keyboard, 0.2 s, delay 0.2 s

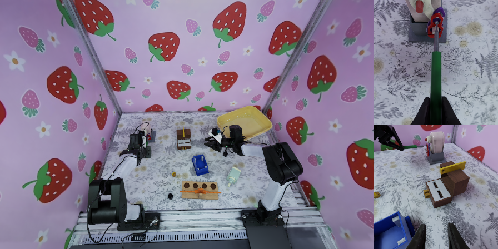R 124 791 522, -89 35 28, 30 0 95, 27. L -247 814 470, -2 82 57, 100 0 3, 13. Camera 911, 0 77 64, 100 0 0

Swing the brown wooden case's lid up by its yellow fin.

L> x13
